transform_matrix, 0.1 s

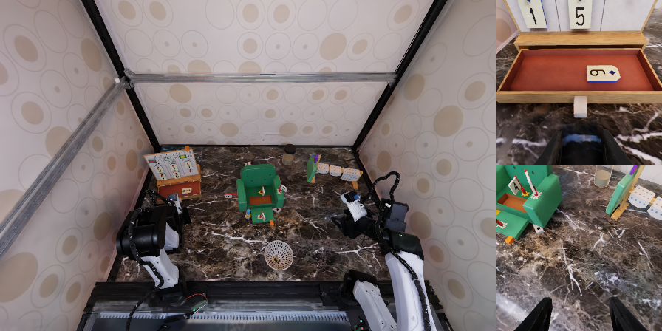R 222 -281 178, 66 34 -67, 47 -88 1, 55. L 341 368 19, 86 18 -48, 20 -98 0, 40. Camera -123 63 884, 64 -1 -77, -1 -100 1
right matrix: 0.589 0.466 0.661 0.222 0.318 -0.885 0.340 -0.281 0.743 0.010 -0.669 0.178; gripper: 0.055
left matrix: 0.467 0.199 0.862 0.341 0.090 -0.980 0.177 0.368 0.880 -0.005 -0.476 0.019; gripper: 0.040

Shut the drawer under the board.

right matrix: 0.588 0.466 0.661 0.222 0.317 -0.885 0.341 -0.281 0.744 0.009 -0.668 0.177
left matrix: 0.454 0.204 0.868 0.342 0.086 -0.979 0.185 0.369 0.887 -0.009 -0.462 0.023; gripper: 0.039
